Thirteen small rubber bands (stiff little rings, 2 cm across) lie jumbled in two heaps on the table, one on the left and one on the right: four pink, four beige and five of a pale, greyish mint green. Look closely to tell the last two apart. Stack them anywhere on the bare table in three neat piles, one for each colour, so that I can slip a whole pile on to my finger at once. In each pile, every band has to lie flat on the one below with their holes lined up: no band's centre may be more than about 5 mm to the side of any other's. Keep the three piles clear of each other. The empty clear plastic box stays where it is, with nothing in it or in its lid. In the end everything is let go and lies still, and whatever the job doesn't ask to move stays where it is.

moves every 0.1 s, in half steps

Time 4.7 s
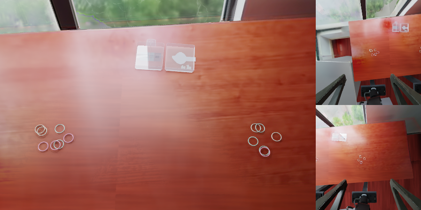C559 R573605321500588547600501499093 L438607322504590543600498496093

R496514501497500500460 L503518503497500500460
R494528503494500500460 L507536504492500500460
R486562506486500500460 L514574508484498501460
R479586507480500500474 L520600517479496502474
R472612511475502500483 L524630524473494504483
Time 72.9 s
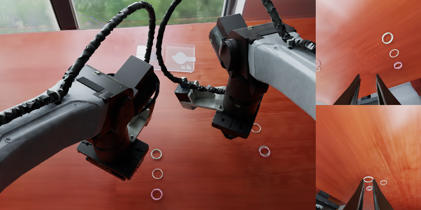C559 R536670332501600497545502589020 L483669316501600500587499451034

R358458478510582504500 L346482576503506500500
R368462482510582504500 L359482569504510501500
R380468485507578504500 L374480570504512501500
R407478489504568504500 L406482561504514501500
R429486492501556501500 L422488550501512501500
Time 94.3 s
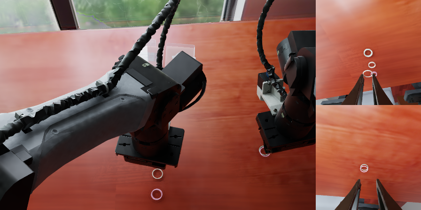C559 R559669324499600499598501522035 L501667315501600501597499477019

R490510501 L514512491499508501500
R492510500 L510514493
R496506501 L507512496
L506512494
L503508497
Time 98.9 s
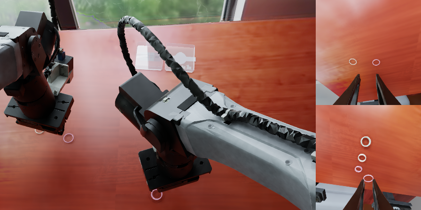C559 R509666306499600501596500529019 L451667334500600502596501471034

R459498487500514500500 L414488544501524499500
R476504490500510500500 L432490531501520499500
R489510492500508500500 L469498517499516499500
R491512494 L494506509499514499500
R493512496500504500500 L510512504497510497500
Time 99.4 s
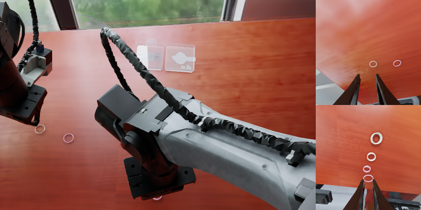C559 R505668304500600500597500525019 L441668338499600501593501464034

R496514496 L514514503499506499500
R497510497 L516512501
R499506499 L514512500
L508510500500502497500
L506506503
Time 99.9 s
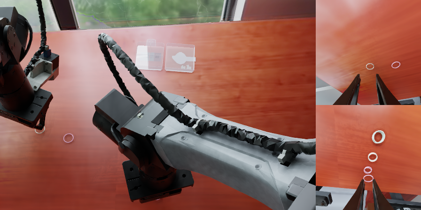C559 R504670303501600499597499525019 L443670338499600499592501462034

L504504504
L504502501
L504502501
L504500501
L504500501
L504500501
L504500501
L504500501
hold
R500506500 L504508501
R500514497 L507516501
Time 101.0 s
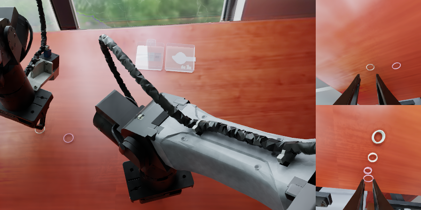C559 R504670303501600500597500524019 L443671338499600500592501462034

R499522496 L508524500
R499526496 L510526499
R496524499 L507524501
R496524501 L504520504
R494518503 L503512506
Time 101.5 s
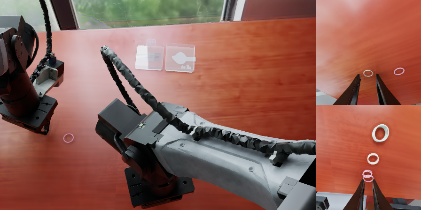C559 R505674302500600500597500524019 L444675338499600499592500460034

R496514501 L504508504
R497508500 L503504503
R497506500
R500506500
R500504500
R500504500
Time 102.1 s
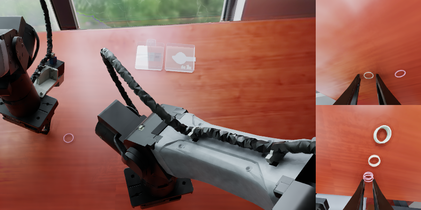C559 R504675302500600500597500524019 L444676338499600500592501461034

R500506500
R500506500
R500504500
R500504500
R501506499
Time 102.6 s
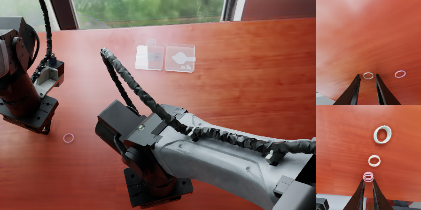C559 R504675302500600500597500524019 L444676338499600500592500461034

R501504499
R501504499
R500504500
R500504500
R500504500
R500504500
R500504500
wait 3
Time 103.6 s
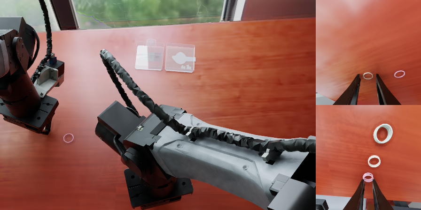C559 R505676302501600500597500524019 L444676338500600500592500461034

hold
hold
R499500501500498500516 L500498500500500500482
R499500501500498500516 L500500500500500500482
R499498501500498500510 L500498500500500500490
hold
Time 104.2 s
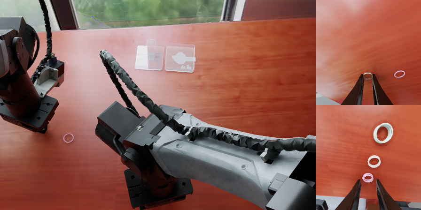C559 R505676302501600499597499524035 L444676338500600500592500461020

R499496501
hold
R499484501 L500480500
R499470501 L500462500
R509460506 L508448500
R517452511 L516436501
R558454527503496503500 L545434491
R592452543504492504500 L571434480
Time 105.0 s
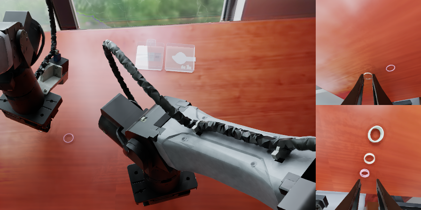C559 R508672304501600499597499524035 L449671337500600497592499460020

R633460562504490504500 L603444467507498499500
R657474563503484500500 L619456457507496499500
R669484563501478499500 L630470446504492499500
R669486563503472500500 L635476443501488499500
R654486557503470500500 L634478447503484497500
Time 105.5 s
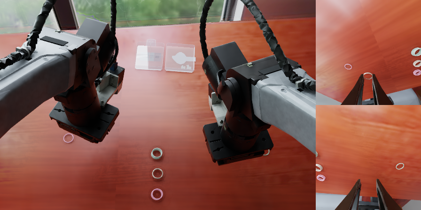C559 R540669319500600499597500523035 L476667327500600499589500455020

R639484553506468500500 L628476450506484497500
R603484546506470500500 L613476460506482497500
R579486542506472500500 L600474470506482497500
R543502522500478500500 L578476484506484497500
R516512507497482500500 L558484490504486499500
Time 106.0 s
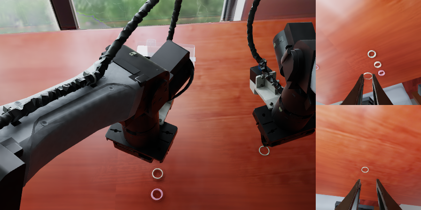C559 R558668327500600501594500533035 L499665318502600501591499458020

R496516499497486500500 L534498489501488501500
R490516499499492499500 L520508491500492503500
R492514500 L511512494500494503500
R490516496 L508514497
R497514494 L506512497
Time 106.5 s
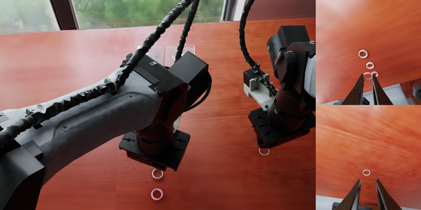C559 R557670327500600500593500537035 L503667315500600499592499461020

R500510494 L504512499500498503500
R501506496 L501508501
R501506496 L500506503
R501506496 L501498504
R500506494 L501496504
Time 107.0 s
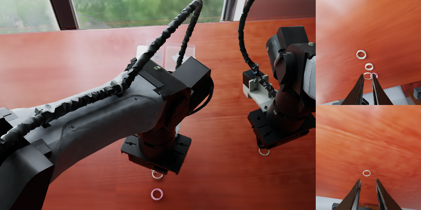C559 R557670327500600500593500537035 L503669315499600498592500461020

R500506494 L500496506
R501506493 L500496506
R501506493 L500496506
R503506494 L500496506
R501506496 L500496506
R501504496 L500496506
R501504496 L500496506
R501504496 L501496504
R501504496 L501496504
R501504496 L501496504
R501504496 L501496504
R501504496 L501496504
L501496504
L501496504
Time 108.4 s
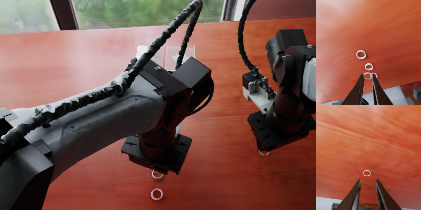C559 R557671326500600500593500537035 L503669315499600498592500461020

L501496504
L501496504
L500496503
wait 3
R499506499 L499508499
R497514497 L499516496
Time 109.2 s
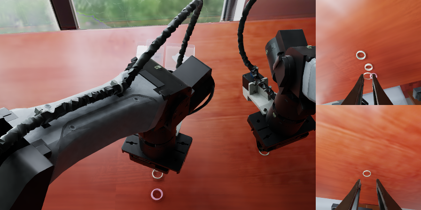C559 R557672326500600500593500537035 L504669315500600499592500461020

R496520496 L499524493
R496522499 L497532489
R497522503 L496534487
R497522506 L496534490
R497516506 L494530492
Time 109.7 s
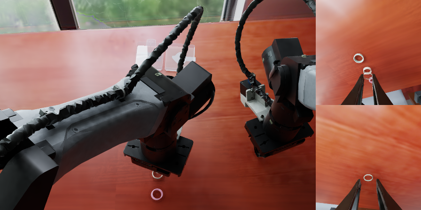C559 R557676325500600500593500537035 L504672315501600500592499461020

R499510504 L493526490
R499504504 L493522490
L491518489
L491518489
L490518487496500504500
L489518489496500504500
L490518487496500504500
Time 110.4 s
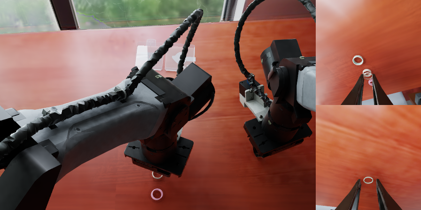C559 R556676326500600500593500537035 L505673315502600501592499461020

L490516487496500504500
L490516487496500504500
L489516489496500504500
L490516487496500504500
L490516487496500504500
L490516487496500504500
L490516487496500504500
L490516487496500504500
L493514490
L496508496
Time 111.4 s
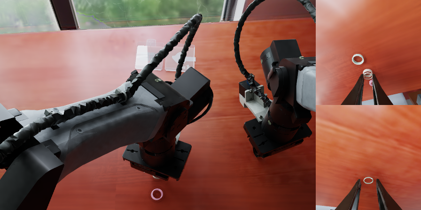C559 R556677326500600500593500537035 L504674314500600499592499462020

L499506499
hold
hold
L499502499
L497504497
L497502497
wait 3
R500500500499498501481 L499502499499502501516
R500500500499498501481 L499502499499502501516
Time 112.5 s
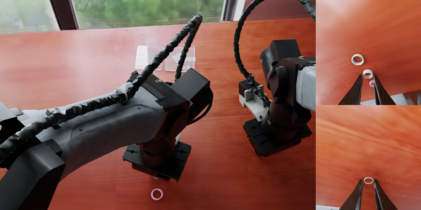C559 R556676326500600500593500537023 L504675314500600499592499462030

R500500500500498500490 L499502499499502501510
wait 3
R501480499500500500507 L501486501
R501460499 L501472501
R493444499 L493462507
R484434499 L486454511
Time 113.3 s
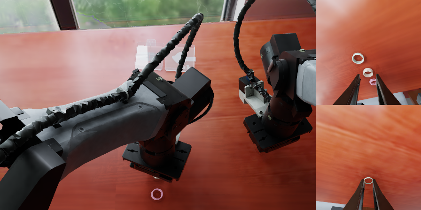C559 R556673327500600499593500537020 L503674314499600498592500461035

R450438496 L452454526504504499500
R422442493 L422454539506506497500
R388454493503504503500 L384456557507508496500
R371464494503508503500 L362464560506512497500
R364476495500512503500 L355474559504518499500
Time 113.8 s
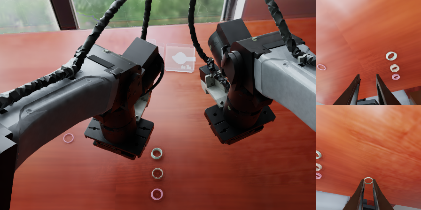C559 R535665328500600502591499542020 L485669323500600499592500462035

R363484496499514501500 L356478557504522501500
R376492498496516501500 L370480552506524500500
R388492496497516500500 L383478547506526500500
R417492496499516501500 L410478540506524497500
R436492496499514501500 L429476537506520497500
